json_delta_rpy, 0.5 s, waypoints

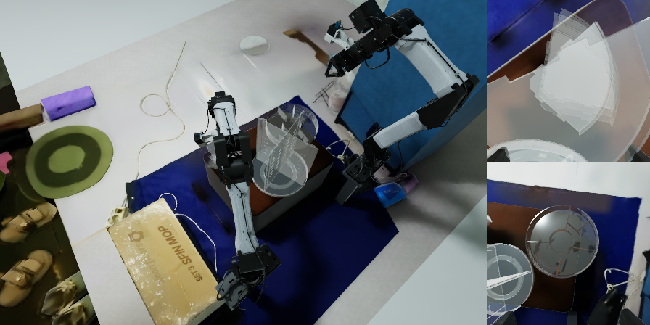R 266 -310 388, 49 6 -87, 4 -100 -4, 78. L 406 67 119, -1 0 -100, 81 -59 -1, 84. Camera -99 420 1023, 39 -34 -86, -66 -75 0

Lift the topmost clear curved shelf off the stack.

{"right": {"position": {"x": -4.7, "y": 78.1, "z": -7.5}, "rotation": {"roll": 9.2, "pitch": -5.2, "yaw": 2.6}, "grip": 0.69}, "left": {"position": {"x": -28.7, "y": 37.7, "z": 76.8}, "rotation": {"roll": -1.1, "pitch": -4.9, "yaw": -18.6}, "grip": 0.84}}
